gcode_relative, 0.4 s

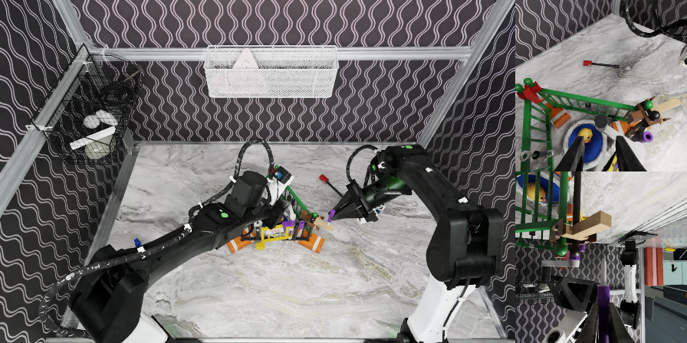R 286 -134 211, -22 84 -50, -97 -26 -1, 10. L 336 -4 199, 57 -62 -54, -74 -68 0, 32. Camera -125 56 891, 63 1 -78, 0 -100 -1

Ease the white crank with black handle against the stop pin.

T1 G91 G1 X0.0 Y0.0 Z0.0 A0.0 B0.0 C0.0 S0.0
T2 G91 G1 X5.7 Y-8.7 Z-5.8 A-0.2 B-0.5 C-0.2 S31.7
